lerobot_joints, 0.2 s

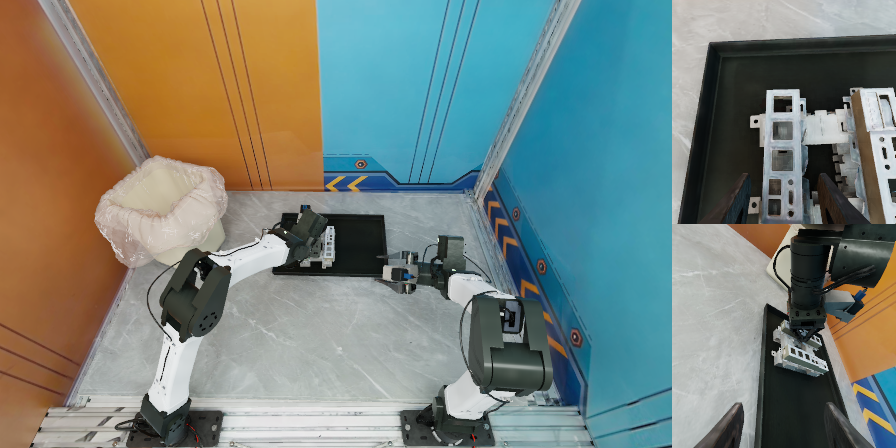R joints -5 91 44 -2 -68 -86, 338 -174 139, 32 91 -28, 78 -8 62, 58. L joints -36 126 94 -24 -23 -26, 479 36 63, 66 1 -76, -4 -100 -5, 49. Camera -122 -57 871, 64 0 -77, 0 -100 0
{"right_j1.pos": -4.7, "right_j2.pos": 91.1, "right_j3.pos": 44.4, "right_j4.pos": -1.5, "right_j5.pos": -68.5, "right_j6.pos": -86.3, "right_grip.pos": 63, "left_j1.pos": -36.5, "left_j2.pos": 125.8, "left_j3.pos": 94.2, "left_j4.pos": -23.7, "left_j5.pos": -23.0, "left_j6.pos": -25.6, "left_grip.pos": 53}

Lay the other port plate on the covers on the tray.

{"right_j1.pos": -4.7, "right_j2.pos": 91.1, "right_j3.pos": 44.4, "right_j4.pos": -1.5, "right_j5.pos": -68.5, "right_j6.pos": -86.3, "right_grip.pos": 65, "left_j1.pos": -36.5, "left_j2.pos": 125.1, "left_j3.pos": 94.9, "left_j4.pos": -25.3, "left_j5.pos": -23.0, "left_j6.pos": -25.7, "left_grip.pos": 55}
